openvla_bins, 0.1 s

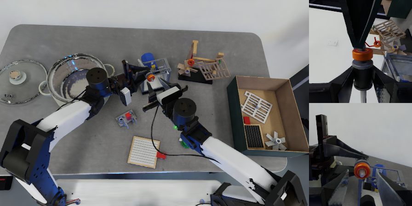R 0 -71 701, -49 -73 48, 87 -42 26, 40. L -26 -110 731, 89 -38 25, 0 55 84, 27. Camera 852, 6 -42 -90

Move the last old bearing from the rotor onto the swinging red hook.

126 126 130 128 128 128 119 128 128 128 128 128 128 0
